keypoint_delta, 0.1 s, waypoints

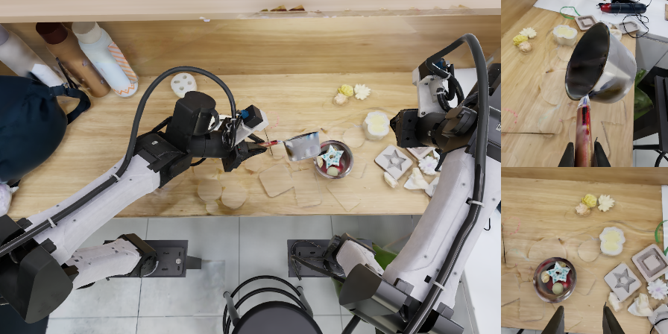R 300 521 280, -4 81 58, 100 0 7, 29. L 15 598 264, 85 50 17, 26 -11 -96, 13. Camera 796, -1 94 34, 100 1 0

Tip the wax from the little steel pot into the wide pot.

R500500501496500499505500500 L429484522496500529508484503
